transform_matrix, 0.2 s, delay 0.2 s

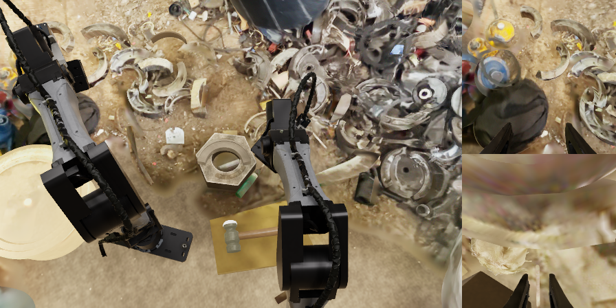R 339 105 20, 19 20 -96, 1 -98 -20, 23. L 135 549 178, 29 54 -79, 86 -50 -3, 56. Camera -5 -50 928, 29 24 -93, 64 -77 0
right matrix: 0.981 0.010 0.192 0.339 -0.029 -0.979 0.201 0.105 0.190 -0.202 -0.961 0.020; gripper: 0.023
left matrix: 0.414 0.863 0.289 0.135 0.670 -0.504 0.545 0.549 0.616 -0.032 -0.787 0.178; gripper: 0.056

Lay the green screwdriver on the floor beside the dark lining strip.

right matrix: 0.986 0.020 0.164 0.332 -0.013 -0.979 0.202 0.104 0.165 -0.201 -0.966 0.014; gripper: 0.022
left matrix: 0.414 0.863 0.289 0.135 0.669 -0.504 0.546 0.549 0.617 -0.033 -0.786 0.178
